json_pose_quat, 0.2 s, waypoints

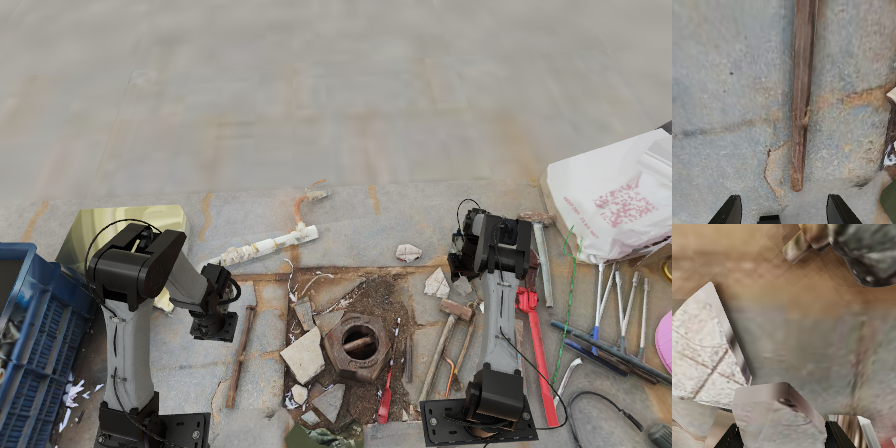R 426 -436 56, -15 2 -99, 3 -100 -3, 47. L 252 245 158, -1 0 -100, -14 -99 0, 49. Camera -112 -46 1201, 55 -2 -83, -5 -100 -1
{"right": {"position": [0.426, -0.436, 0.056], "rotation": [0.012, -0.997, -0.015, 0.075], "gripper": 0.047}, "left": {"position": [0.252, 0.245, 0.158], "rotation": [0.001, -0.997, 0.073, 0.005], "gripper": 0.049}}

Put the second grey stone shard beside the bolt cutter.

{"right": {"position": [0.437, -0.466, 0.035], "rotation": [-0.005, -0.997, -0.031, 0.068], "gripper": 0.040}, "left": {"rotation": [0.001, -0.997, 0.071, 0.004], "gripper": 0.050}}
